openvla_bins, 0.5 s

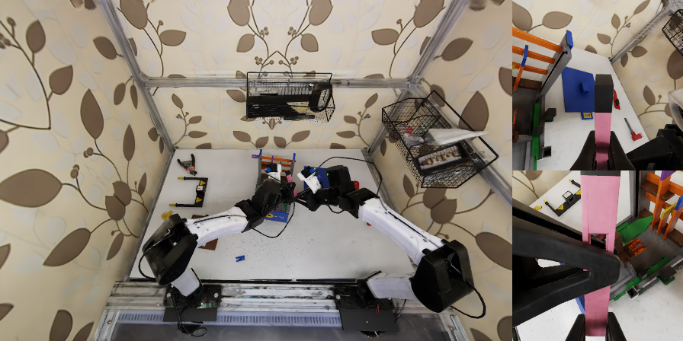R 160 103 810, -70 11 71, 64 -36 68, 16. L 134 56 806, 64 -36 68, 70 -11 -71, 10. Camera 889, -1 -63 -78

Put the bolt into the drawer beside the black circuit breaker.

133 128 125 126 128 128 79 128 128 128 128 128 129 0
